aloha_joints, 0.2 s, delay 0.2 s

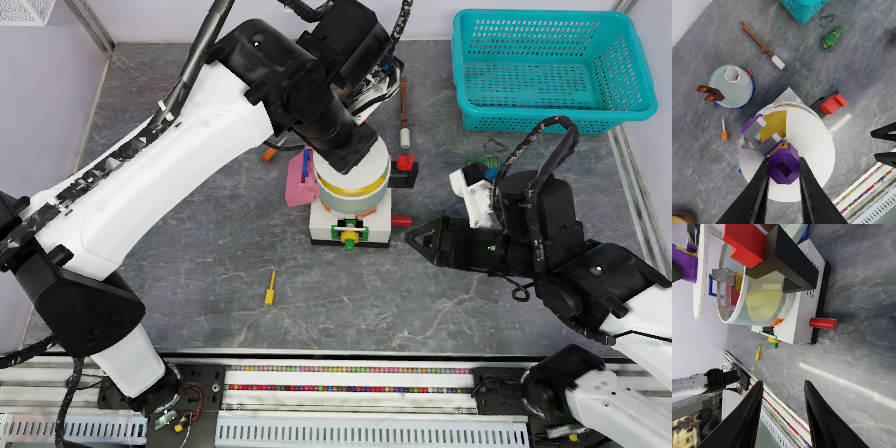R joints 29 54 34 -26 -25 40, 208 -112 135, 35 68 -65, 11 -71 -69, 41. L joints -44 108 112 -70 -2 2, 322 -1 214, 30 -25 -92, -71 -70 -4, 29. Camera 5 -2 693, 38 3 -92, 1 -100 -3
[-0.776, 1.892, 1.954, -1.220, -0.042, 0.031, 0.31, 0.499, 0.944, 0.586, -0.454, -0.441, 0.699, 0.43]

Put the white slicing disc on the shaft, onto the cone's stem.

[-0.780, 1.891, 1.954, -1.203, -0.057, 0.020, 0.19, 0.447, 0.892, 0.430, -0.090, -0.559, 0.407, 0.44]
